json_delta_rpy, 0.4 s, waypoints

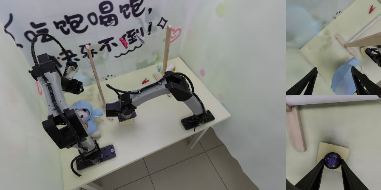R 165 92 31, 33 -1 -94, 1 -100 1, 44. L 298 307 240, 36 -23 -90, -58 -82 -2, 79. Camera -295 157 878, 55 -20 -81, -35 -94 0

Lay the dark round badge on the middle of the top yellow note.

{"right": {"position": {"x": 1.2, "y": -0.3, "z": 0.8}, "rotation": {"roll": -0.2, "pitch": -0.4, "yaw": -0.1}, "grip": 0.62}, "left": {"position": {"x": -0.1, "y": 0.2, "z": 0.0}, "grip": 0.86}}
